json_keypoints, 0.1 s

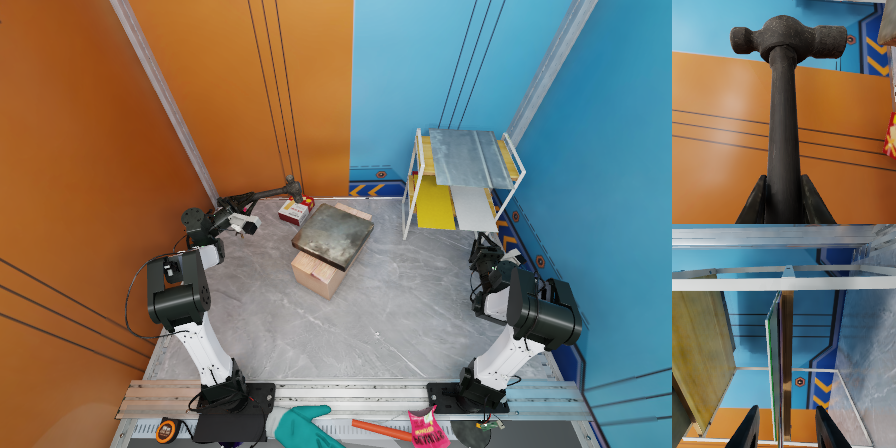R 416 -421 159, 100 -9 1, 0 -1 -100, 36. L 501 296 270, 69 -71 13, 2 -16 -99, 21. Camera -108 28 879, 63 1 -77, 0 -100 -1
{"right": {"points": [296.3, -409.7, 158.1, 415.6, -420.6, 187.0, 415.9, -421.2, 130.5]}, "left": {"points": [418.3, 381.5, 254.6, 501.9, 293.1, 250.0, 501.0, 299.7, 290.6]}}

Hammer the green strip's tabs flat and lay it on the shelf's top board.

{"right": {"points": [327.3, -414.7, 159.7, 445.6, -426.7, 191.8, 447.6, -427.3, 136.7]}, "left": {"points": [418.3, 381.7, 254.7, 501.6, 295.0, 260.5, 501.2, 298.2, 280.2]}}
